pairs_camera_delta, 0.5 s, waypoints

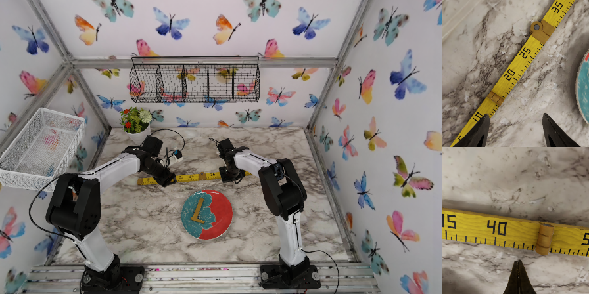R 43 145 989, -6 45 89, 96 -21 16, 0. L -219 130 929, 31 39 87, 66 56 -49, 63. Camera 884, 0 -63 -77

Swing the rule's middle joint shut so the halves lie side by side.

R: position x=+1 y=-23 z=+35 rotation rx=+3.9 ry=-1.2 rz=+0.5 | L: position x=-1 y=+1 z=-8 rotation rx=+0.6 ry=+0.6 rz=+0.4 grip=-1
